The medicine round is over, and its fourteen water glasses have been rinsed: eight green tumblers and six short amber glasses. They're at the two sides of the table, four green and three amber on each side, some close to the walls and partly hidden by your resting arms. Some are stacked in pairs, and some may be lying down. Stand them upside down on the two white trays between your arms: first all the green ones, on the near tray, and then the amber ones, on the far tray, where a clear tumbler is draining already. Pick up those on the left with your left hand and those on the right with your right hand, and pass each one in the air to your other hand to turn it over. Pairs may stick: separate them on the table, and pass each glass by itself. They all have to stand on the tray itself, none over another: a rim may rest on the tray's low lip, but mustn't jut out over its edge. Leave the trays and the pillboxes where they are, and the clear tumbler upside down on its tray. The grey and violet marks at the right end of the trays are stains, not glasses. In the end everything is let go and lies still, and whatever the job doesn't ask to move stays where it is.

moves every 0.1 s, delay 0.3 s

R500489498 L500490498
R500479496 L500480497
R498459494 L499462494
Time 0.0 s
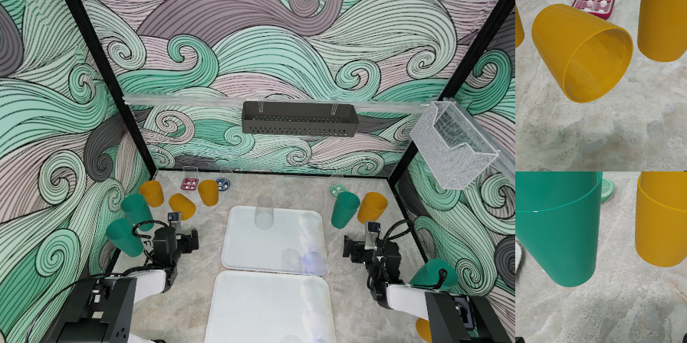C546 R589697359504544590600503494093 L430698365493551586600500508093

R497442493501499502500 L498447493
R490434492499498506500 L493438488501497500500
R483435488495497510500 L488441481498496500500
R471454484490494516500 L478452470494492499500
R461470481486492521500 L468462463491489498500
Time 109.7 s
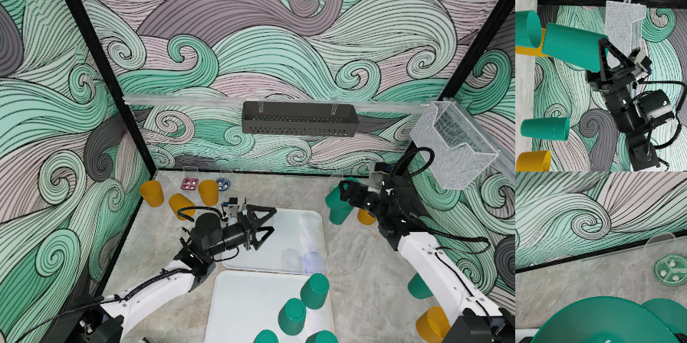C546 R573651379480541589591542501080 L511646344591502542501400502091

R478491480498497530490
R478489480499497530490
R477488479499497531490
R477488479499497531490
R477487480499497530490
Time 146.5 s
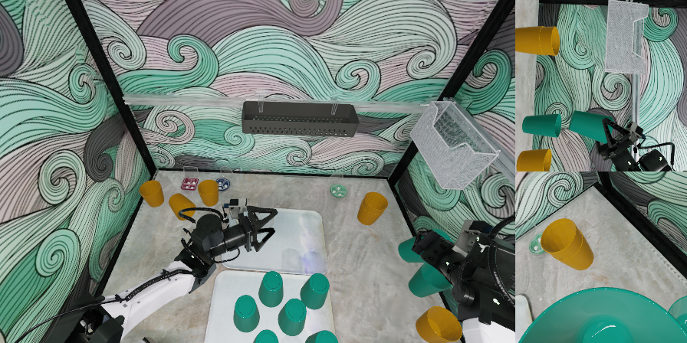C546 R612648329523557579580535452080 L511646344591502542501400503091

R453501520505490527490 L500497500
R453501521505490527490 L500497500
R454503521505490527490 L500497500
R454505521505489528490 L500497500
R454505521505489527490 L500497500
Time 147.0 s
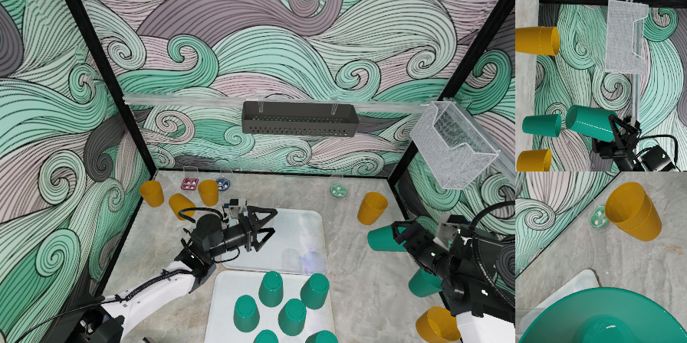C546 R595647336495554584570562465080 L511646344591502542501400503091

R454502521505489527490 L500498500
R454499521506489527490 L500498500
R454497521507490527490 L500498500
R455497521507490527490 L500498500
R455495521507490527490 L500498500
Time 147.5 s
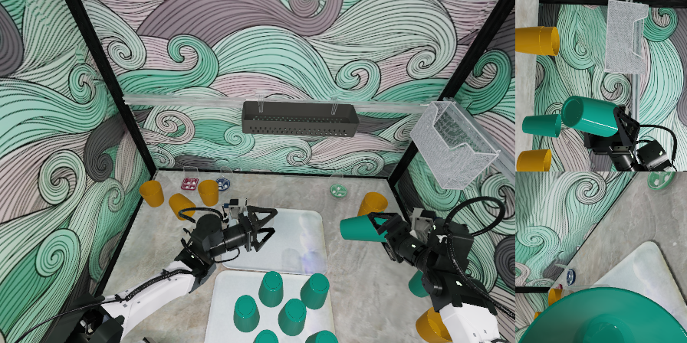C546 R577647344466541585547585478080 L511646344591502542501400503091

R455493520508490527490 L500498500
R455491517509490526490
R467491511508493520490
R472490506508495516490
R475489502507496512490
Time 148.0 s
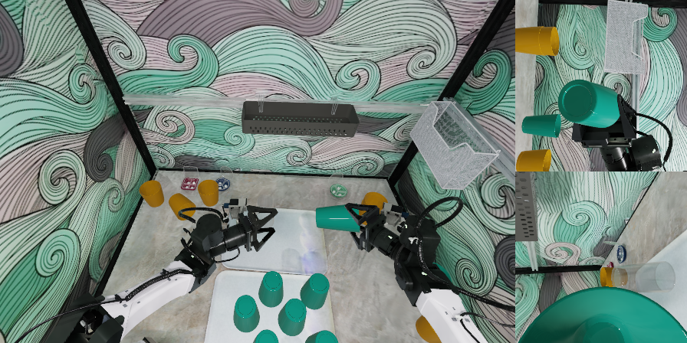C546 R562648352448524582523596486080 L511646344591502542501400502091

R474494500506497510490
R479500501504498508490
R485504502502500507490
R490506501501501505490
R491506500501502503490
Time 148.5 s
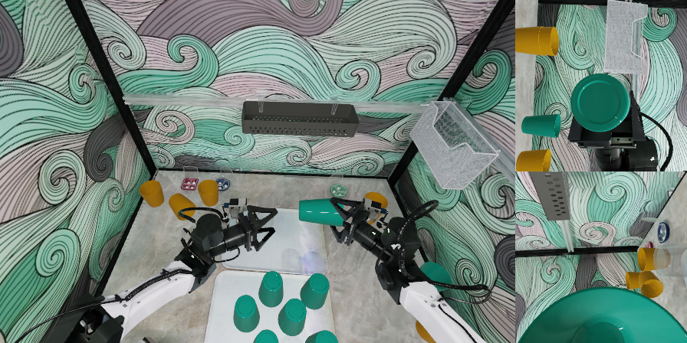C546 R550645354437508577506600495080 L511646344591502542501400502091

R492507498
R492508498
R493510498500502501490
R494510498
R497509499
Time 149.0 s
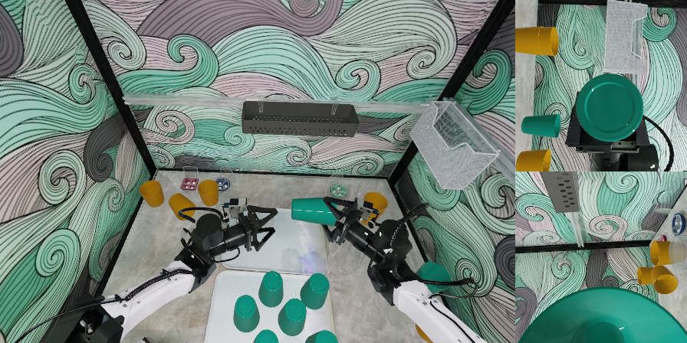C546 R545643354436503577501600496080 L511646344591502542501400502091

R499509500
R501509500
R500509500
R500510500
R500510500
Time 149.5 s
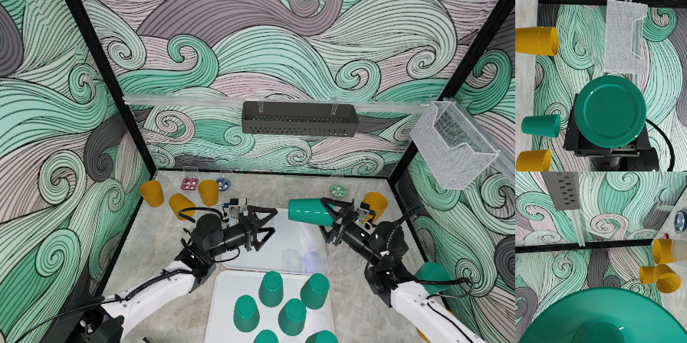C546 R543643353436502577499600496080 L511646344591502542501400502091

R500510500
R500510500
R500510500
R500509500
R500505500
R500502500
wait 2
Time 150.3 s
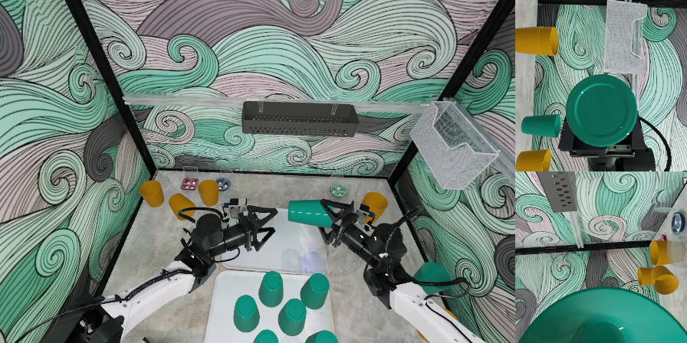C546 R543646353437503578500600496080 L511646344591502542501400502091

hold
hold
R493502493
R487502486
R478501481
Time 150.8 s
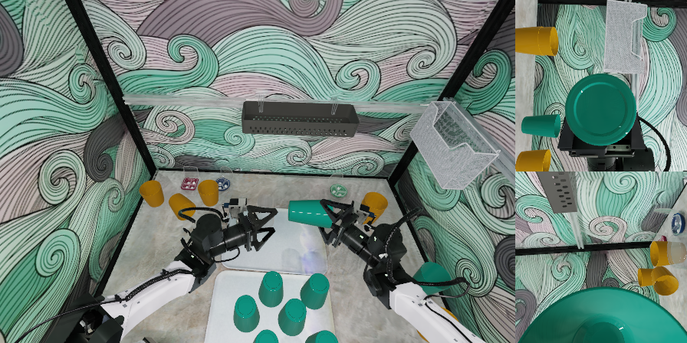C546 R543646353437503578499600496080 L511646344591502542501400502091

R474496480
R475493484
R478495487500503500490
R485497492500504500490
R489497494500505500490
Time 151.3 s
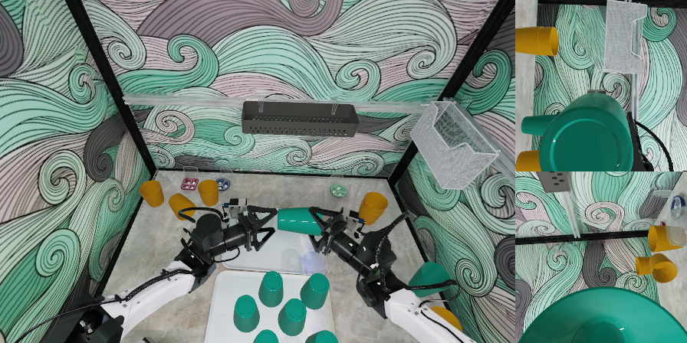C546 R533647347434503575500600496080 L511646344591502542501400502091

R496497498500504500490 L500500500500500500460
R501497500500504500490 L500500500500500500460
R504498502500503499490 L500499500501500500460
R504501503498503499490 L500498500501500499460
R504501503498503499490 L500498500501500499460
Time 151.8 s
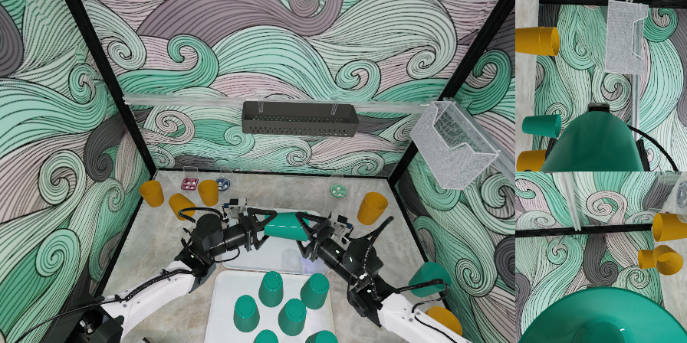C546 R525646343435502576500600497080 L511646344590503542502400503069

R504501503498503499490 L500498500501500499460
R505501503498503499514 L500498500
R505501503498503499514 L500498500
R506501502498503499513 L500498500
R505500501
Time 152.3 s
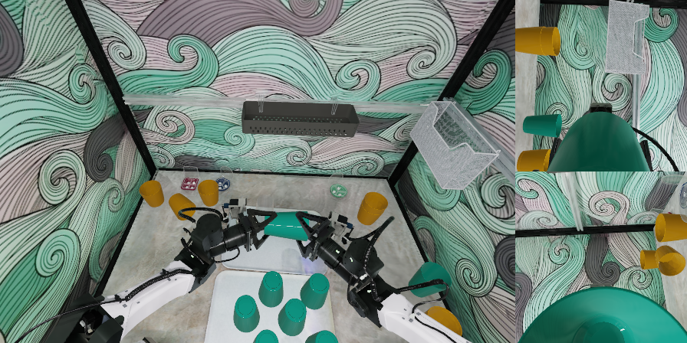C546 R525646343435501576500600498080 L511647344591503542502400503064

R514500497 L489502498500500502490
R523501494 L478504496499500503490
R534504489497499496500 L475507493498499509490
R540510487495498493500 L480513488497500514490
R536514486493496490500 L488520486495501517490
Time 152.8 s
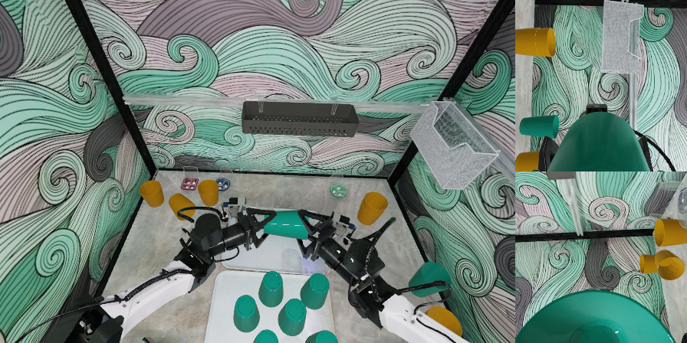C546 R527645343437501578499600498092 L510645344590501543500400501064

R534520484489493485500 L490527487493501522490
R533526484486492480500 L488528488493499526490
R523523486487492482500 L490523490494499522490
R522517484487490481500 L488524488495498524490
R526518482486490480500 L486528487494498527490
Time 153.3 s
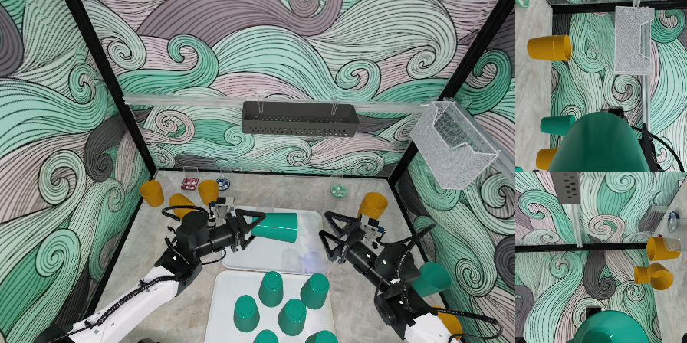C546 R545644340442507581506600496092 L503644341589512544513401500064

R521515484488491484500 L489526489494499523490
R524516482487492483500 L487524486494499524490
R526520480485490481500 L487526483494499526490
R520516483488491485500 L490523484494499522490
R525515481488492484500 L487522483494499524490
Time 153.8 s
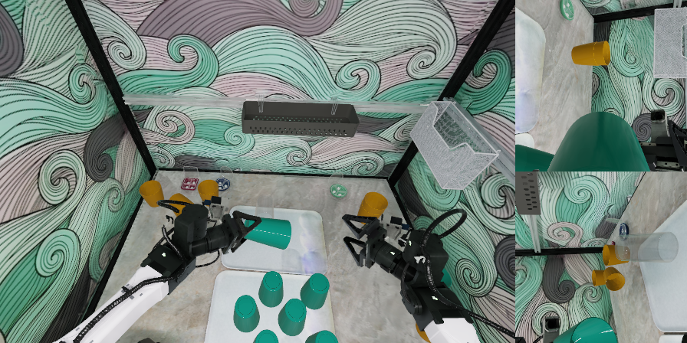C546 R559647337444531577528594483092 L497647339581534548538408501064

R526518477486491483500 L484524483494498526490
R521512481488492487500 L486521485495499522490
R525512481488492485500 L484522484494499524490
R526514477487491484500 L481525482494498527490
R520510481489493488500 L485521484494499523490
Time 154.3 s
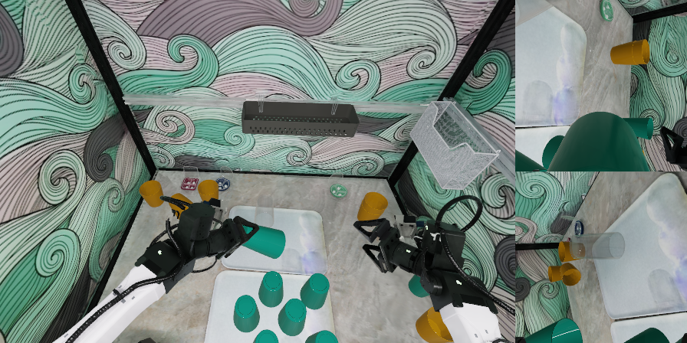C546 R571650335451551571547584472092 L494650336571551549557418504064

R527511480489494486460 L483523484494499525490
R529512478487494483460 L480526484493498528490
R523508482489494487462 L483525486493498524490
R528509482488495485483 L481525484493498526490
R531511479487494484491 L477526483493497529490
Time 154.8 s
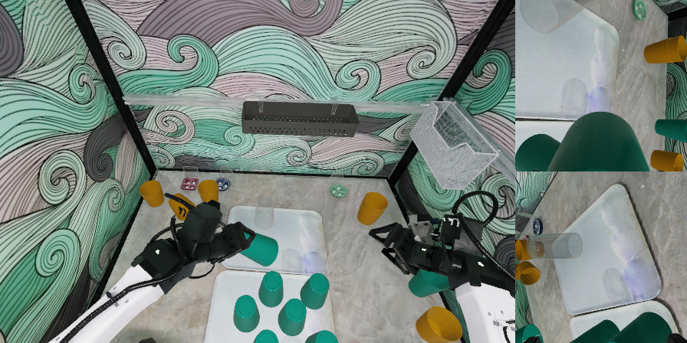C546 R582653331459567562563570466064 L491652332557565550573432505064

R525508482489496488500 L481522485494498525490
R528509481488496486500 L478522484494498526490
R531509480486495484500 L474523483493497529490
R525506483489496488500 L478520485494498525490
R529508482488497486500 L476522484494498528490
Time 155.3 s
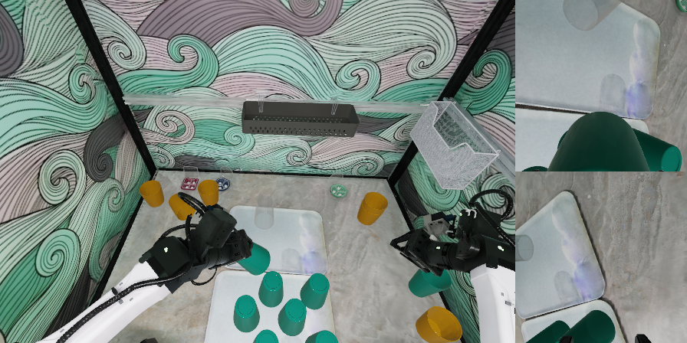C546 R594655328473580553576551461037 L488655329540577550586450508064

R532510480486496485500 L472525483494496530490
R525507483489497488500 L476522485494497526490
R525509486489497488500 L477532487494497524490
R522511485489497489500 L476540489495496523490
R524512486488498488500 L478548488495497523490
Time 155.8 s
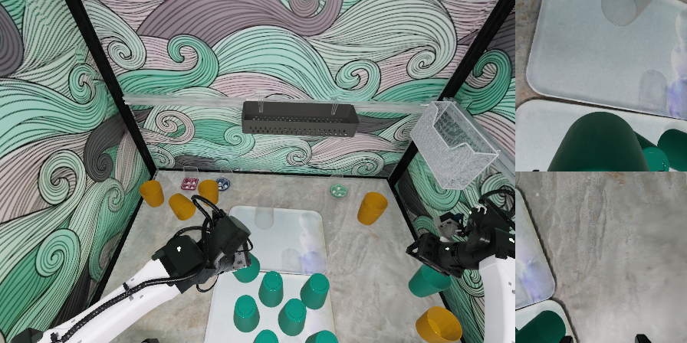C546 R606658325489590542586530458037 L484660325520585549596472509064

R523514488489498489500 L480553489495497521490
R519514491491498490500 L484547493497497517490
R515514493492499492500 L486538496498498513490
R512516493492499495500 L488531497499498511490
R509516493493499497500 L488527496499499510490
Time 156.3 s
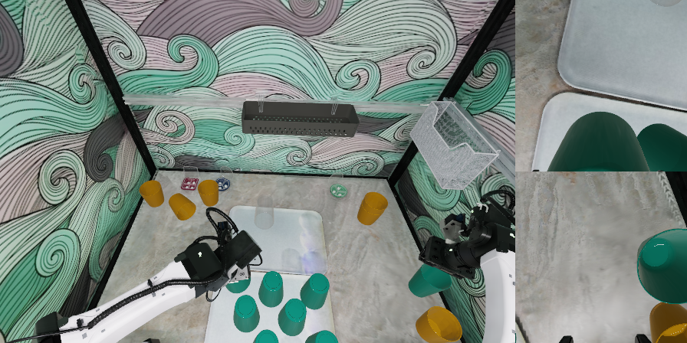C546 R616661322504595532591510459037 L481672323504588546599490512064

R505513493494499499500 L488522495498499510490
R502513493494499499500 L488520493497499510490
R500512494495500500500 L487520493497499510490
R500514494495500500500 L486522492497500510490
R500514495495500501500 L485523491496500511490
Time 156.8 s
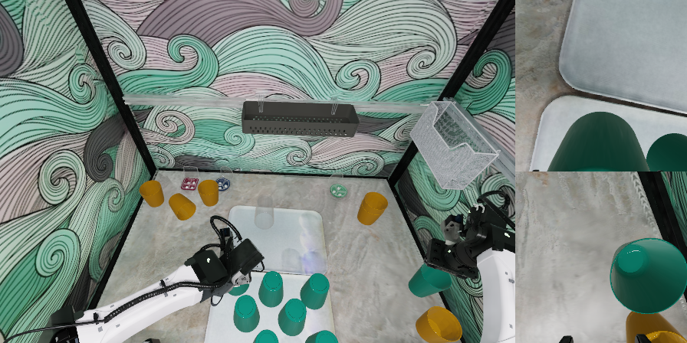C546 R621664322513595528591499459037 L481680324502588548599491513064

R499514495495499501500 L485522491496500511490
R498513496495499501500 L486521492497500511490
R497512495495499502500 L485519491497500511490
R495509495495499502500 L485517491496500511490
R495508494496499503500 L485514491496500511490
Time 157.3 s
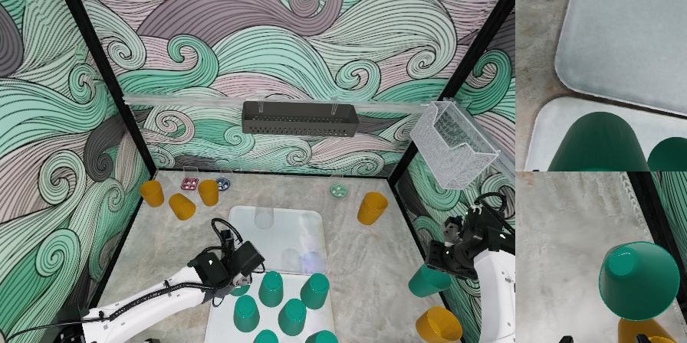C546 R622667322517595527591496459037 L481683324502588548599491513064

R494508494496499503500 L485513491496500511490
R494508493495499504500 L485513491496500511490
R494507493495499504500 L485513491496500511490
R494507493496499504500 L484513491496500511490
R494506493496499504500 L484513491496500511490
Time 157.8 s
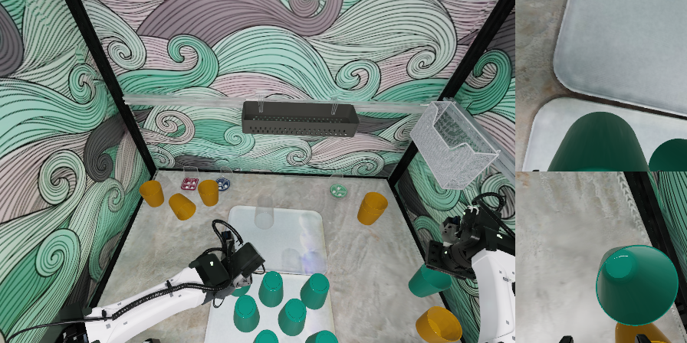C546 R623668322518595526591494459037 L481684324502588548599491513064

R494506493496499504500 L484513491496500511490
R494506493496499504500 L484513491496500511490
R494506493496499504500 L484513490496500511490
R494506493496499504500 L485512490496500510490
R494506493496500504500 L487509491496500508490
R495506494496500503500 L490506493497500506490
R496504495497500502500 L491505494497500506490
R496503496 L491505494497500506490
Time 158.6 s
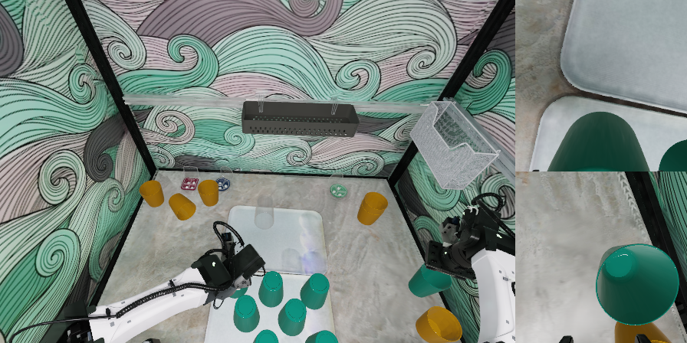C546 R623668322518595525591494459037 L480686324498588548599495513064

R497503497 L491505494497500506490
R497503497 L491505494498500506490
R497503497 L491504494498500505490
R497503497 L492504494498500505490
R497502498 L493504495498500504490
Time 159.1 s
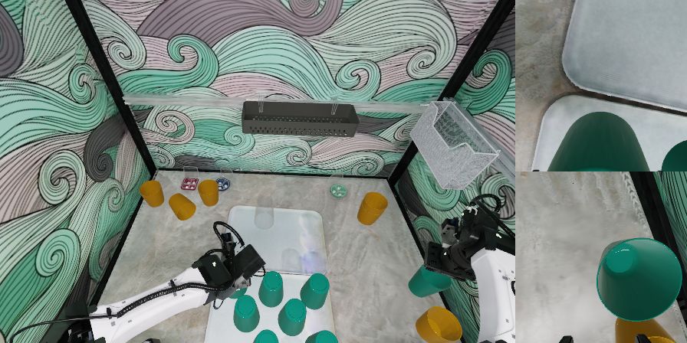C546 R622669321517596524591494460037 L479686323497588547599497513064

R497502498 L493504495498500504490
R497502498 L494504495498500503490
R498502498 L494504495498500503490
R498502498 L494504495498500503490
R498501499 L494503495498500503490
R498501499 L494503495498500503490
R498501499 L495503496498500503490
R498501499 L496503497499500503490
R498501499 L496502497
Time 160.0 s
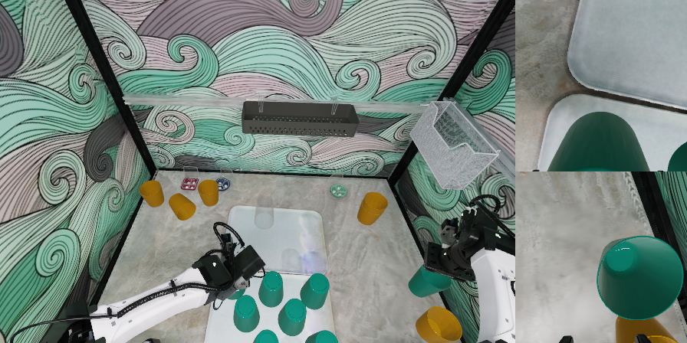C546 R622669321516596523591494460037 L478686323496588547599498513064

R498501499 L496502497
L496502497
L496502497
R500511504 L493506497
R502522507 L490509497
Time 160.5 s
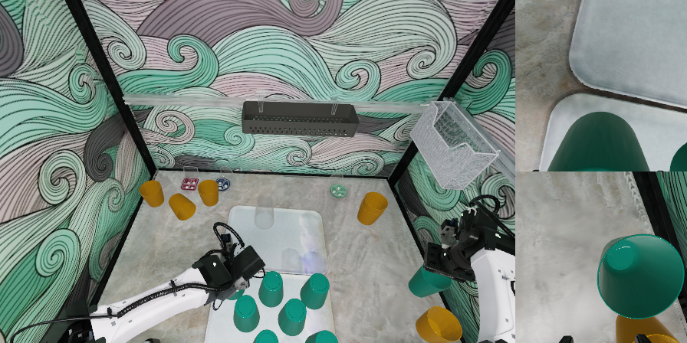C546 R622670321516596523591494460037 L478687323495588547599499513064

R505534512 L491510498
R508538518 L495508500
R509528519504501499500 L500502503502500498490
R510523519505501498500 L500502503
R510521518506501498500 L500501502
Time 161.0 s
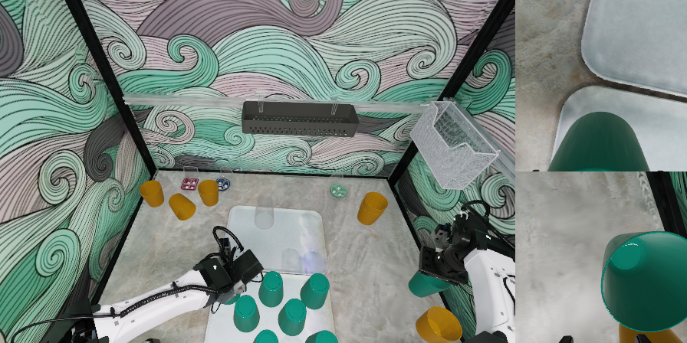C546 R622678321514597519592495460037 L476690321492589545599503513064

R508522516505501498490 L500501501500500499515
R508523514504501499490 L500501501500501499515
R507513512505501499480 L500501501500501499514
R506505511505501498485
R504499508504501499488 L500489500
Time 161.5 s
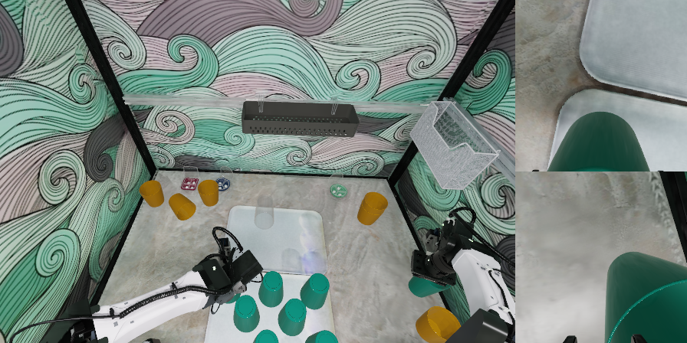C546 R623690324514597519592495461030 L476690321492588546599502513071

R504498506503501499495 L500478499
R503498504502501500495 L502463499500500497500
R502497504 L504451500501500495500
R502497504 L504451499500500494500
R501486502503500501494 L506459499499501489500
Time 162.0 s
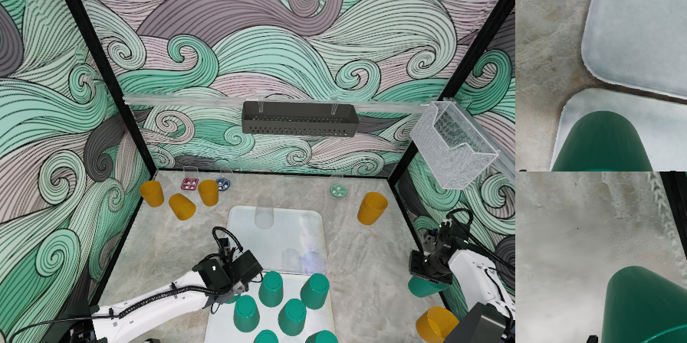C546 R624692326515597520592495460007 L475689321492589546599503513078

R500475500503500503494 L510466501498502483500
R498461497503500505495 L512474504499503480500
R498449496504499505495 L516478506500504479500
R497446493505499505495 L520481507501504478500
R492446490505499507495 L522483509501505478500
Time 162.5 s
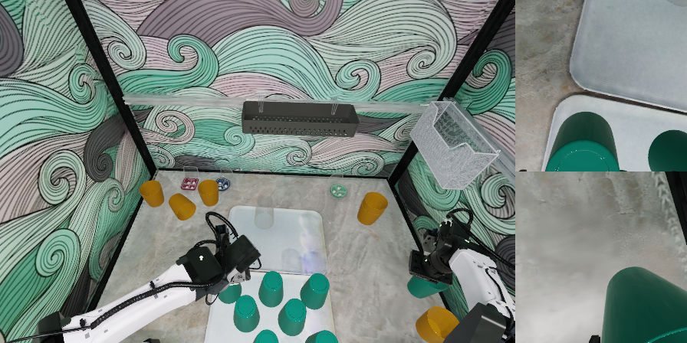C546 R623690325512597520592496461006 L478673323502588548599491513078

R488447489505499509495 L522484509502505478500
R485447490505499511495 L522485509502505479500
R487459491504499509495 L519487506502505483500
R479462495507499512495 L520485508502504481500
R472464498509500516495 L521482510503504478500
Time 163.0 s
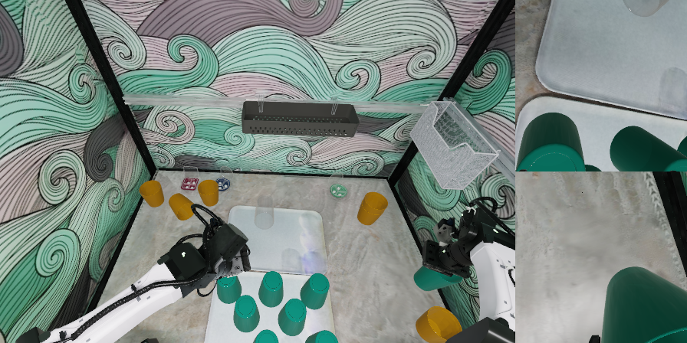C546 R622673325505597524592505461006 L482669326521586547594470512078

R473466501511500515495 L520483510503504479500
R469467507514502517495 L523479511504505476500
R464472510517503519495 L526476512504505472500
R458472515519504522495 L528473514505505469500
R454474518520504524495 L529470515505505467500
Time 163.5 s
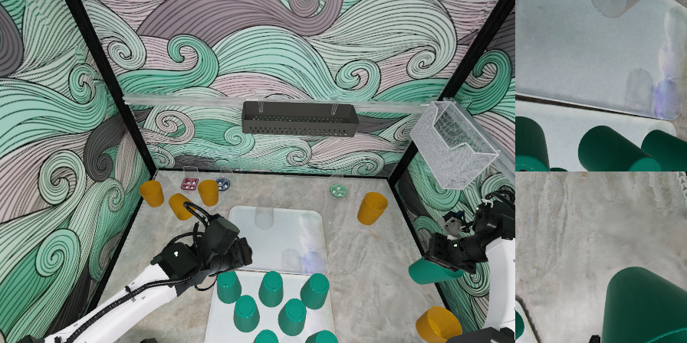C546 R615662325491595531591521463006 L486667328537580546588453511078

R451475522519502526495 L531467515506505467500
R451474525519501526495 L531465516506506466500
R466476521515501520495 L526468511506505473500
R466475520515500520495 L524467511507505473500
R464473521515499521495 L525466512507505472500
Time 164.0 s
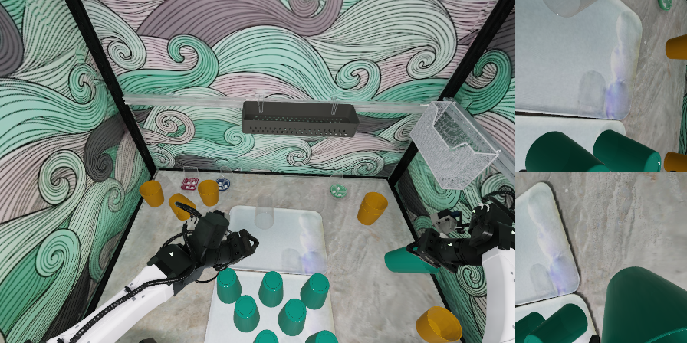C546 R601656329470583547580549465006 L493664333559566546571430511078

R468476517513498518495 L520471511506505476500
R464473518513496520495 L520469512506505475514
R463471519513496522495 L522468512506505474514
R467474516512496518495 L519472510506505477507
R465472516511494520495 L519470510506505476500
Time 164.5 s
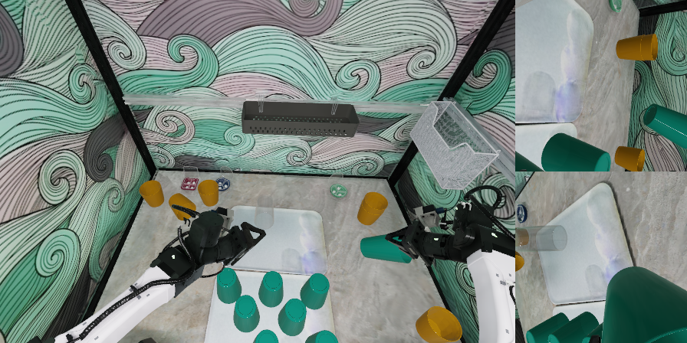C546 R588652336452568555565570471006 L500658337576546546548413508084

R463469517512493521495 L519466512507505473500
R469472514511493518495 L516468510507505477500
R466472515509491520495 L516468509507505477500
R464470517509489522495 L515465508508505476500
R471474514508490518495 L512469505508504480500
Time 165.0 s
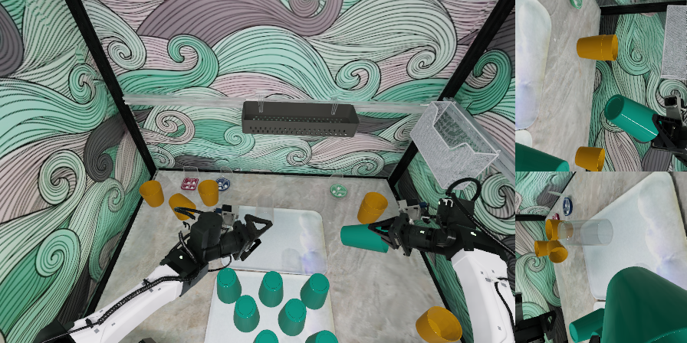C546 R576649341437554556552583479006 L505656340584530545529405508091

R469476514506488519495 L510473503507504483500
R467474515505487521495 L509472501507505485500
R459472515505483523495 L508475499507505488500
R457472514505482524495 L506480497506505491500
R471473509506486518495 L504483495505505494500
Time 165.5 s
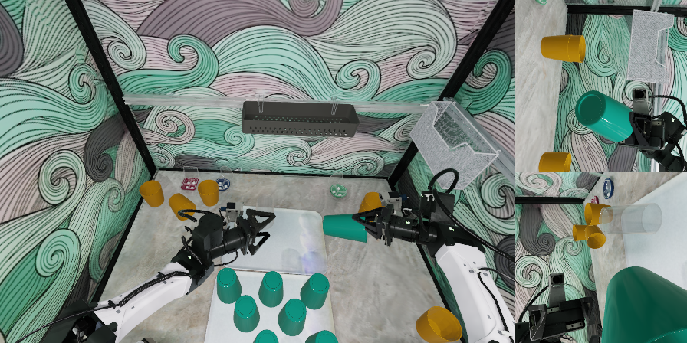C546 R565645347422537550535593486006 L509652344588513546510401507091

R474473504507489515495 L503486495505504495500
R477473500507491512495 L503488495504504496500
R475477498507491511495 L503489495504504496500
R478478498507492510495 L503489495504504496500
R484479499507493508495 L503489495504504497500
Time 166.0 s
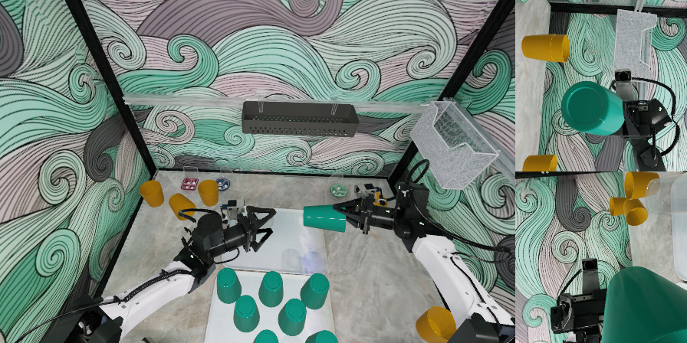C546 R552642352409519538516598488006 L510649345589506546504400505091

R488481499507495506495 L503490495504504497500
R490484497507496504495 L503490496504504497500
R490487495507497503495 L503490496504504497500
R491488495506497502495 L503490496504504497500
R491487495506498502495 L503490495504504497500
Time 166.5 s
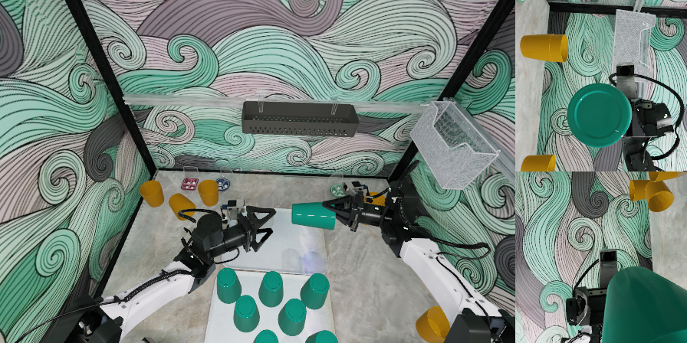C546 R544639352406510531507599490006 L510649345589506546504400506091

R492487496507499501495 L503490495504504497500
R495488497507500501495 L503491496504504497500
R498488499507500501495 L503492496503503498500
R501487499507501501495 L502493497503503498500
R501487499508501501495 L502494497503503498500
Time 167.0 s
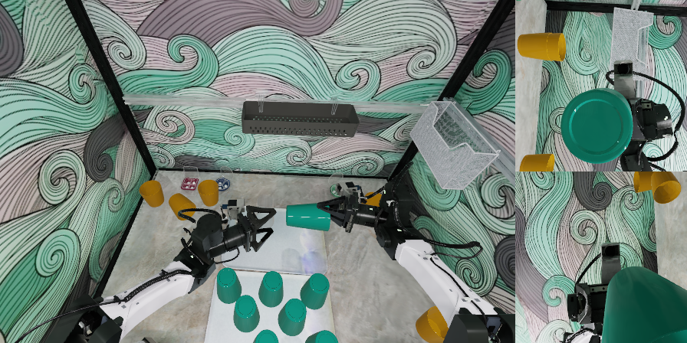C546 R540639351405509529506599489006 L510648345589505545503400504091

R501487499507501501495 L502494497503503498500
R501487499507500500495 L502494497503503498500
R501486499508500500495 L502495497502503498500
R501486499508500500495 L502495497502503499500
R501486499508500500495 L502495497502503499500
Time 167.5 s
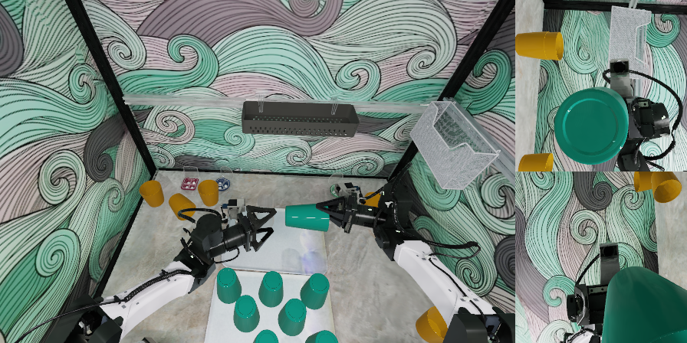C546 R540639351405508529505599489006 L511647344589504545502400504091

R501486499508500500495 L502495497502503499500
R501485499508500500495 L502495497502502499500
R501486499508500500495 L502495497502502499500
R501485499508500500495 L502496498502502499500
R501485499508500500495 L501496498502502499500
R501485499508500500495 L501496498502502499500
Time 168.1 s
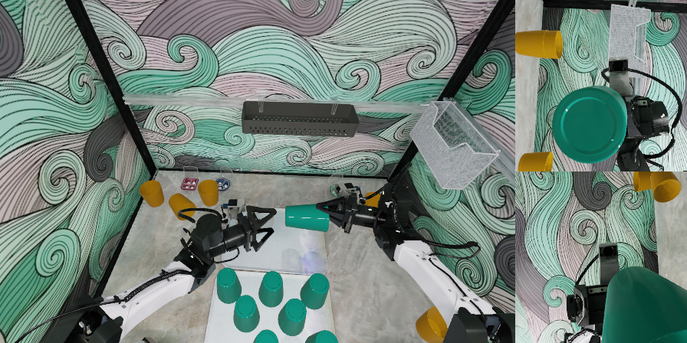C546 R540639351405508529505599488006 L511647344590504544502400504091

R501485499509500500495 L501495498502502499500
R501485499509500500495 L501495499
R501485499509500500495 L501495499
R501485499509500500495 L501495499
R501485499509500500495 L501495499
R501485499509500501495 L501496499
R501485499508500501495 L501495499
R501486499507500501495 L501496500
R501488499505500500495 L500496500
